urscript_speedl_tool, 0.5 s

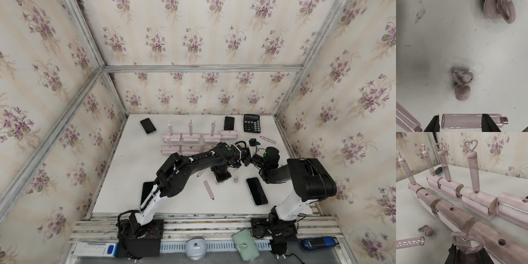R 226 756 492, -74 19 64, 67 18 72, 21. L 119 813 358, -1 100 -1, 39 -1 -92, 41. Camera 875, 1 77 63, 100 -1 0

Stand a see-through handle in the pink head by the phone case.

speedl(in_tool([0.000, 0.000, 0.000, 0.00, 0.00, 0.00]), a=5) # right
rq_move(215) # right
speedl(in_tool([0.000, -0.002, -0.002, 0.00, 0.00, -0.01]), a=5) # left
rq_move(140) # left
